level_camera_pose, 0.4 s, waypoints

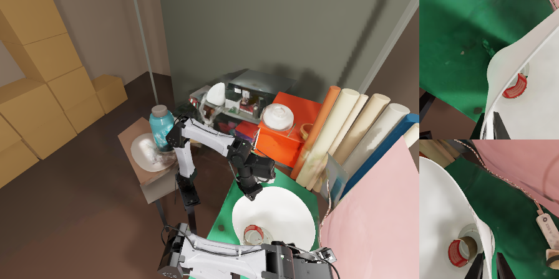R 266 688 183, 47 77 43, 31 31 -90, 17. L 170 713 409, 25 95 -18, 35 -26 -90, 9. Camera 888, 0 69 73, 100 0 0
R566672296547577543531531410017 L542678352525595482535474410009

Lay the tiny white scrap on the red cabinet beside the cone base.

R566672298546575548534536413045 L545679354528595485534475409027
